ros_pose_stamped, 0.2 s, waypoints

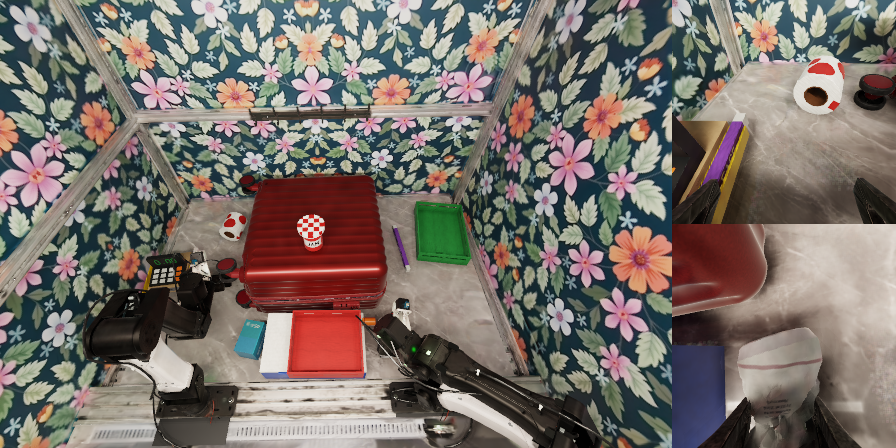R 149 -214 42, 52 14 -84, -10 -97 -22, 45. L 371 348 79, 93 20 -31, 19 -98 -7, 94. Camera -135 -72 897, 64 0 -77, -2 -100 -2
right_pose: {position: {x: 0.1488, y: -0.2140, z: 0.0423}, orientation: {x: -0.957, y: 0.076, z: -0.264, w: 0.095}}
right_gripper: {position: 0.0447}
left_pose: {position: {x: 0.3713, y: 0.3479, z: 0.0791}, orientation: {x: -0.806, y: -0.057, z: -0.583, w: 0.084}}
left_gripper: {position: 0.0944}

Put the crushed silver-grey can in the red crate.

right_pose: {position: {x: 0.1464, y: -0.2170, z: 0.0765}, orientation: {x: -0.959, y: 0.070, z: -0.260, w: 0.093}}
right_gripper: {position: 0.0000}
left_pose: {position: {x: 0.3714, y: 0.3479, z: 0.0792}, orientation: {x: -0.806, y: -0.057, z: -0.583, w: 0.084}}
